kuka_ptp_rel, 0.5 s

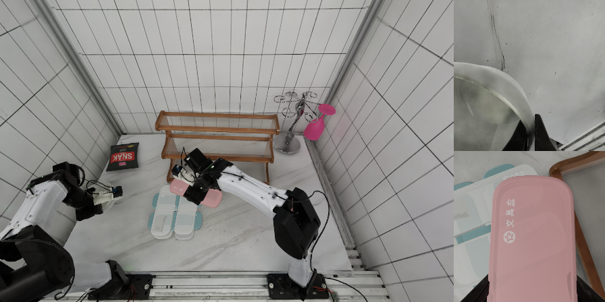R joints 49 110 94 -46 -9 -17, 296 68 135, 19 44 -88, 92 -38 0, 72. L joints 29 83 63 -64 1 90, 230 428 105, 9 3 -100, -87 -48 -10, 9. Camera -56 -59 791, 65 0 -76, -1 -100 0

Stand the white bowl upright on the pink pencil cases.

R: PTP_REL {A1 1.15, A2 13.21, A3 19.98, A4 -9.25, A5 -4.68, A6 -9.75}
R: GRIP(31.1)
L: PTP_REL {A1 -0.06, A2 0.15, A3 0.16, A4 -0.23, A5 -0.11, A6 -0.05}
L: GRIP(0.0)
